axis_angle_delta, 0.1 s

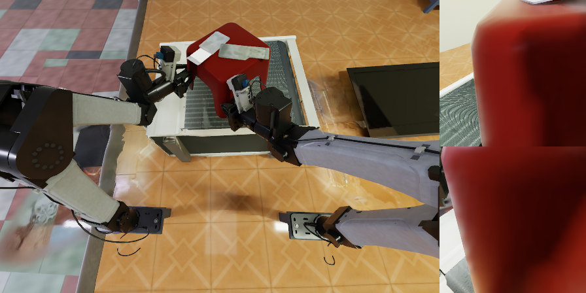R 360 5 477, 68 65 -34, 67 -74 -8, 30. L 484 128 490, 70 -71 -10, -72 -69 -8, 32. Camera 62 9 890, 34 3 -94, 3 -100 -2

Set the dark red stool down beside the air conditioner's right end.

right position: 0.1 0.1 0.2; rotation: 0.65 -0.75 -0.14 0.3; gripper: 0.0
left position: -0.1 0.5 -0.5; rotation: 0.36 0.93 0.01 0.3; gripper: 0.0
